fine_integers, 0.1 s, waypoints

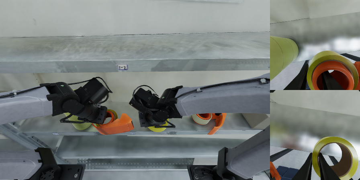R 210 -58 76, 44 9 -89, 16 -99 -3, 18. L 203 159 103, 38 -8 -92, -16 -99 2, 33. Camera -90 -5 557, 72 2 -69, 1 -100 -1
20969,-5802,7606,-29870,-2253,-7140,1832,20323,15925,10278,30174,-2400,6056,3328

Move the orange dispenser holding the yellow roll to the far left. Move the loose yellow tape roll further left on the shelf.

17747,-6158,7175,-30131,-3010,-6714,0,17397,20296,12069,30759,-1908,6327,32
